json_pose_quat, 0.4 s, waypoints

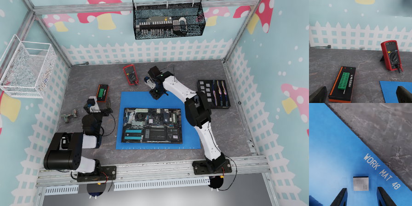R 443 -33 34, 18 16 -97, 68 -73 1, 42. L 368 284 138, 100 -7 -5, -7 -99 8, 94. Camera -95 10 948, 47 -3 -88, -6 -100 0
{"right": {"position": [0.443, -0.033, 0.034], "rotation": [0.040, -0.924, -0.363, -0.112], "gripper": 0.042}, "left": {"position": [0.368, 0.284, 0.138], "rotation": [0.051, 0.726, 0.003, 0.686], "gripper": 0.094}}

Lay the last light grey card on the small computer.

{"right": {"position": [0.443, -0.034, 0.028], "rotation": [0.042, -0.923, -0.366, -0.111], "gripper": 0.043}}
